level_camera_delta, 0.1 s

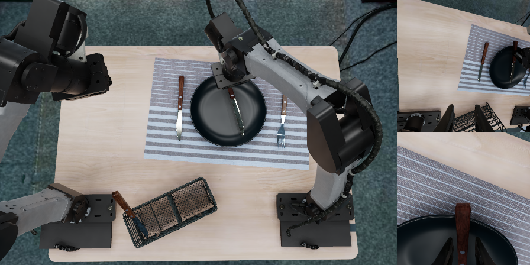R 94 810 313, -3 99 11, 95 0 31, 28. L -184 587 221, 19 95 26, 96 -23 13, 26. Camera 858, 1 98 20, 100 -1 0

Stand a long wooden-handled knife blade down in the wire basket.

R500501500500500500493 L500500500500500500501
